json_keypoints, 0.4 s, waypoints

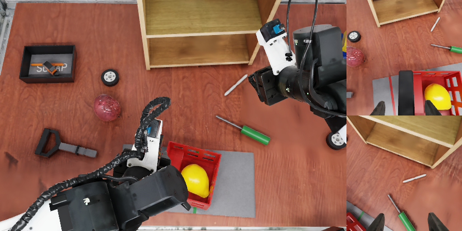R 360 -173 250, 58 27 -77, 42 -91 0, 50. L 194 62 224, 70 -19 -69, -26 -97 1, 45. Camera 22 22 855, 37 0 -93, 0 -100 0
{"right": {"points": [290.1, -204.9, 342.3, 345.3, -140.7, 250.3, 374.9, -204.5, 250.4]}, "left": {"points": [110.0, 84.5, 307.0, 185.4, 30.0, 224.6, 202.1, 93.0, 223.9]}}

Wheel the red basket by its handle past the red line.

{"right": {"points": [290.2, -204.9, 342.4, 345.2, -140.3, 250.4, 375.1, -204.8, 250.5]}, "left": {"points": [112.2, 81.3, 301.0, 184.4, 26.7, 215.9, 202.1, 88.7, 215.6]}}
